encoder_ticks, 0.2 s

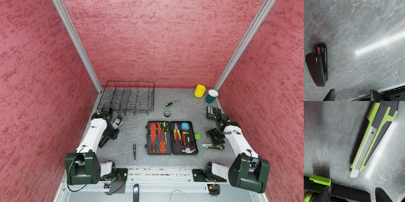R joints -12 71 48 -64 -1 62, 191 -345 82, 4 -1 -100, -96 -27 -3, 57. L joints 3 74 57 -71 1 28, 207 313 115, 1 0 -100, -42 -91 -1, 43. Camera -113 58 898, 62 0 -78, 1 -100 1
1906,2857,2593,1321,2040,2749,57,2080,2895,2698,1236,2055,2365,43

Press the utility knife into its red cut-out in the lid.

1838,2879,2597,1319,2042,2806,57,2080,2895,2698,1236,2055,2365,43
